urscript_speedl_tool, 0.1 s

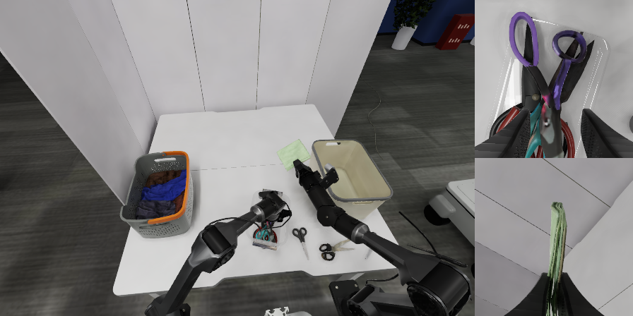R 209 582 513, -25 3 97, 49 86 10, 6. L 122 859 439, 4 97 22, 100 -5 1, 41. Camera 936, -2 73 69, 100 3 0

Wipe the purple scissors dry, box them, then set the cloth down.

speedl(in_tool([0.000, 0.000, 0.000, 0.00, 0.00, 0.00]), a=5) # right
rq_move(255) # right
speedl(in_tool([0.037, 0.008, -0.130, -0.20, 0.12, -0.02]), a=5) # left
rq_move(149) # left
